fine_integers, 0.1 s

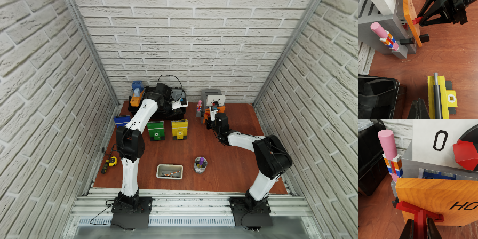R 485 -140 150, 90 16 -40, 20 -98 6, 17. L 467 60 222, 23 -69 -69, -97 -8 -25, 0. Camera -117 68 885, 62 0 -78, 0 -100 1
48531,-13952,14985,-25637,-3196,-16819,1742,46700,5957,22152,18231,-18639,10086,0

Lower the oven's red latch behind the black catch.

48437,-13963,14813,-25691,-3189,-16728,1052,46700,5957,22154,18238,-18650,10079,0
